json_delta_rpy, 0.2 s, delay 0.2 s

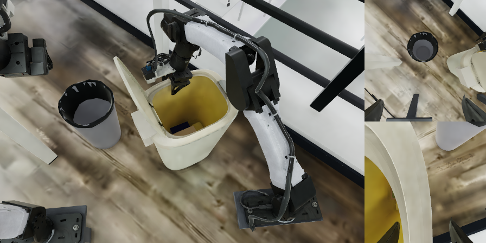R 417 -41 373, -13 31 -94, 92 39 0, 59. L 273 250 674, 47 -1 -88, 0 -100 1, 92. Camera -73 -14 1080, 44 -7 -89, -9 -100 3

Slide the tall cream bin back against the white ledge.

{"right": {"position": {"x": -0.4, "y": -0.1, "z": 0.2}, "rotation": {"roll": -0.1, "pitch": 0.1, "yaw": 0.0}, "grip": 0.64}}
